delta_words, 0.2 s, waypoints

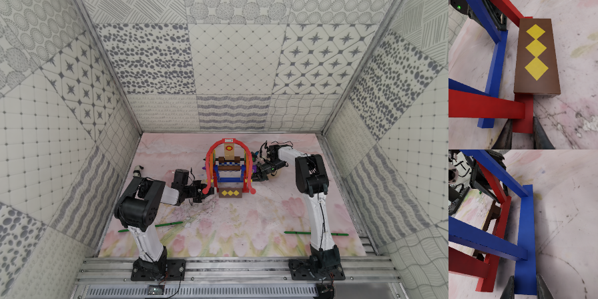R 128 850 513, -87 42 -26, -3 48 88, 23. L -58 855 446, 80 51 32, 4 48 -88, 22. Camera 881, 0 77 64, 100 0 0

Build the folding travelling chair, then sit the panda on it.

R right 1 down 2 away 9 tipaway 4 cw 1 tipright 1 close 23 L right 3 near 11 tipnear 4 cw 1 close 10
